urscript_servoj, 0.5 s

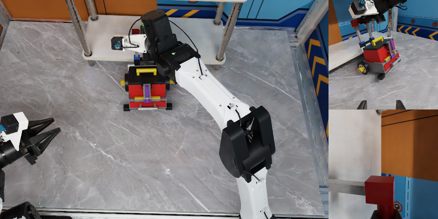R joints 33 122 111 -21 10 -72, 531 11 216, 79 31 -52, 55 1 84, 16. L joints 26 41 21 -6 75 26, 231 235 206, 63 -77 -11, -78 -63 -1, 31. Camera -43 -40 890, 43 -1 -90, 2 -100 2
servoj([0.5847, 2.1319, 1.9428, -0.3599, 0.1789, -1.2646]) # right
rq_move(212) # right
servoj([0.4588, 0.7182, 0.3654, -0.1016, 1.3149, 0.4516]) # left
rq_move(173) # left

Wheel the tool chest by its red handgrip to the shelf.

servoj([0.6117, 2.0505, 1.7815, -0.2063, 0.2332, -1.2974]) # right
rq_move(251) # right
rq_move(171) # left
